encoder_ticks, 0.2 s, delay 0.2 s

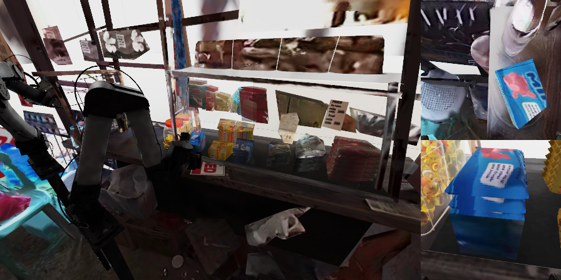R joints -27 114 28 61 -50 -19, 389 -283 45, 87 42 -27, 43 -90 -1, 87. L joints 69 60 54 -54 29 43, 166 434 196, 62 24 -75, 32 -95 -4, 92. Camera -56 -716 469, 71 50 -50, 58 -82 -1
1743,3347,2372,2740,1480,1830,87,2838,2731,2665,1438,2383,2539,92

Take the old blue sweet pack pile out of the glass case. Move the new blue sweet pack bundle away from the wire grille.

1743,3347,2372,2740,1480,1830,86,2805,2739,2573,1514,2359,2534,92
